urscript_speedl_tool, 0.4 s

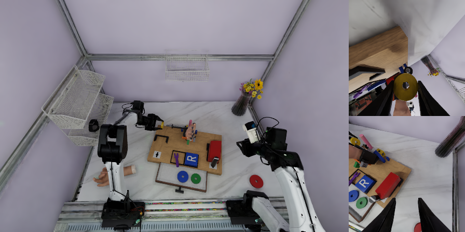R 347 665 379, -24 70 67, 94 0 33, 41. L -76 785 571, 77 61 20, 17 -51 84, 46. Camera 883, 1 77 63, 100 -1 0

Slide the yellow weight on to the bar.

speedl(in_tool([0.000, 0.000, 0.000, 0.00, 0.00, 0.00]), a=5) # right
rq_move(143) # right
speedl(in_tool([-0.001, 0.000, -0.001, -0.01, 0.00, 0.00]), a=5) # left
rq_move(151) # left
